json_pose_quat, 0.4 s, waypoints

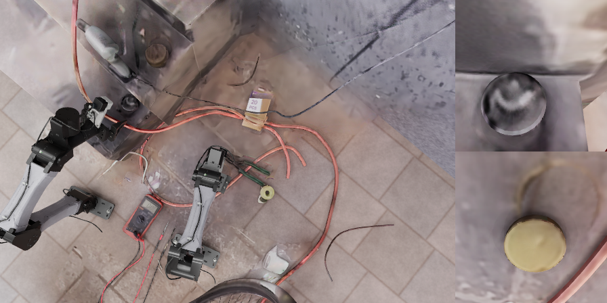R 302 -183 103, 0 1 -100, -1 -100 -1, 87. L 367 195 264, 72 -21 -66, -29 -96 0, 81. Camera 339 -234 1205, 7 3 -100, 41 -91 0
{"right": {"position": [0.302, -0.183, 0.103], "rotation": [0.005, -1.000, 0.004, -0.001], "gripper": 0.087}, "left": {"position": [0.367, 0.195, 0.264], "rotation": [0.059, 0.902, -0.131, 0.407], "gripper": 0.081}}

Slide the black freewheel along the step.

{"right": {"position": [0.300, -0.184, 0.101], "rotation": [0.000, -1.000, 0.004, 0.009], "gripper": 0.086}, "left": {"position": [0.368, 0.191, 0.270], "rotation": [0.064, 0.897, -0.130, 0.416]}}
